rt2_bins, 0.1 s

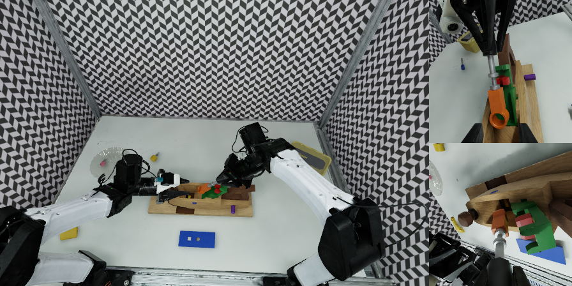R 275 -67 179, 5 64 -77, -36 -71 -61, 21. L 255 52 160, 20 -93 -30, -95 -10 -31, 33. Camera -110 -51 817, 65 2 -76, 4 -100 1

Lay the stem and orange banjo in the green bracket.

0 128 127 127 128 129 128 255 128 128 128 129 128 129 167
